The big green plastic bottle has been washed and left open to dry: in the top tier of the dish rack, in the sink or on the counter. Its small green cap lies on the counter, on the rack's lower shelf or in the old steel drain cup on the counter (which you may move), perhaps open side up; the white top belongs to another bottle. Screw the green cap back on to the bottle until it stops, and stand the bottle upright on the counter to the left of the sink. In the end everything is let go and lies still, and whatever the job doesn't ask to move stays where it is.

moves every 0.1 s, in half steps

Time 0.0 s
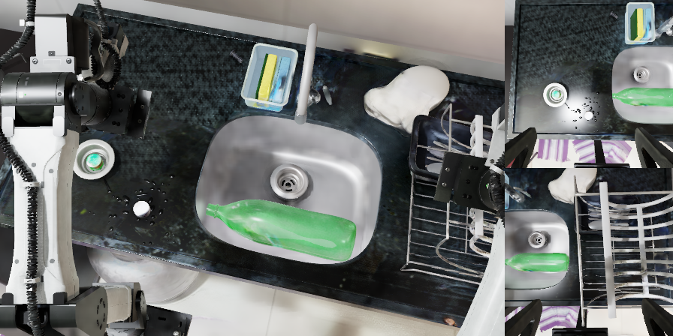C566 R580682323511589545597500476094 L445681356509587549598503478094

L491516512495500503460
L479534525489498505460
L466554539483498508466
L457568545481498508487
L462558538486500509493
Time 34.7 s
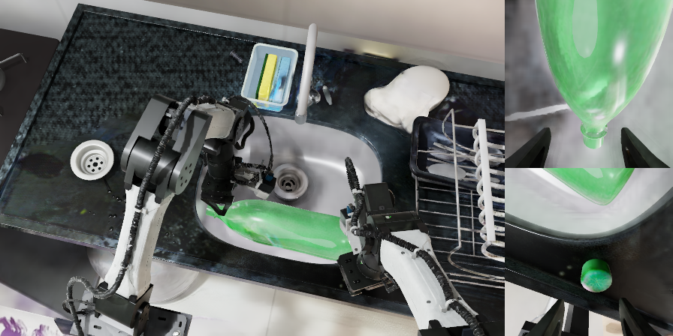C566 R549751303501600495596500530052 L482782354505594467478469407067

R502514524510500498500 L496524474497504503500
R502514524510500498500 L496524474497504503500
R501514522510500498500 L496522474497504503500
R501514522510500498500 L496524472497504503500
R501514522510500498500 L496524472497504503500
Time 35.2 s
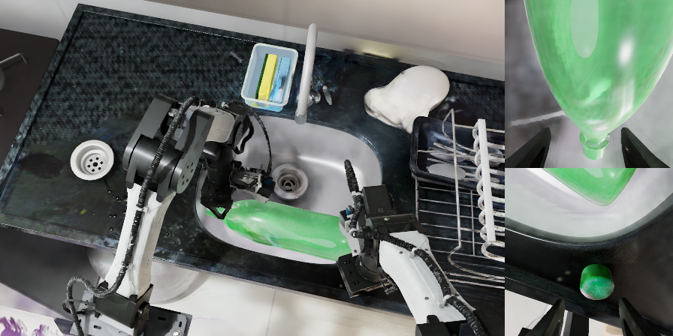C566 R549753303501600495596500529052 L482786353505594468478469407067

R502514524508500498500 L496524472497504503500
R502514524508500498500 L496524474497504503500
R502514524510500498500 L496524474497504503500
R501510522510500498500 L496520474497504503500
R501508522510500498500 L496516476497504503500
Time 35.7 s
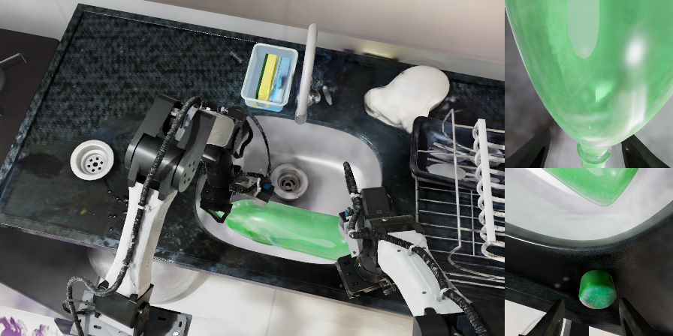C566 R549755303501600495596500529052 L481789352505594468478469407067

R502504524510500498500 L496510476495504503500
R501504522510500498500 L497508478495504503500
R503504520508500498500 L496508476495504503500
R503504520508500498500 L497506478497504503500
R502502518508500498500 L497504480
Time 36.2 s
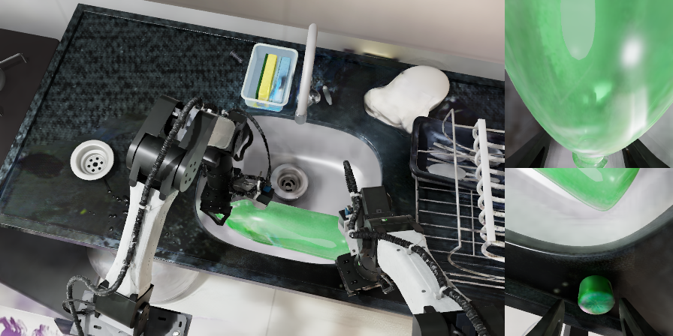C566 R549756304501600497596500529052 L481790350504594466477468408067

R503500514 L497502486
R502500508
hold
hold
hold
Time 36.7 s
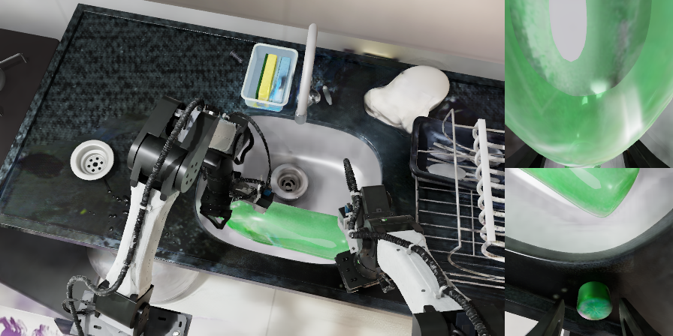C566 R549756306501600499596499529052 L481790349504594465477467409067

hold
hold
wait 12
R500498500500500500460 L500498502500500500460
R500498500500500500460 L500498502500500500460
R500498500500500500467 L500498502500500500460
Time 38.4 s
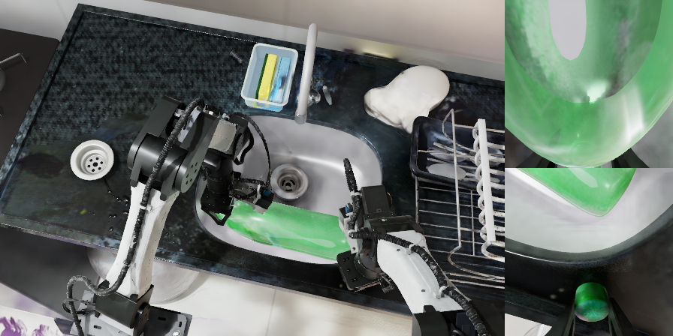C566 R550756306502600500596498529031 L481790349503594465476467409045

R498498499499500502470 L500498502500500500460
R498498499499500502470 L502498501500500500460
R498498499499500502470 L502498501500500500460
R498484499 L502482501
R498470499 L502468501
R498450500 L502444501
